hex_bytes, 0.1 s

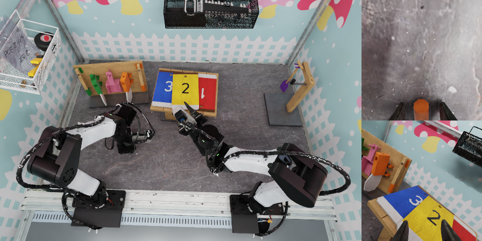R 5 688 435, -47 -1 88, 78 -47 41, 37. L -221 907 366, 7 100 3, 27 1 -96, 38. Camera 922, 0 87 48, 100 0 0

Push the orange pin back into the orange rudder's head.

8008008008008008009D9800800800800800800FFF
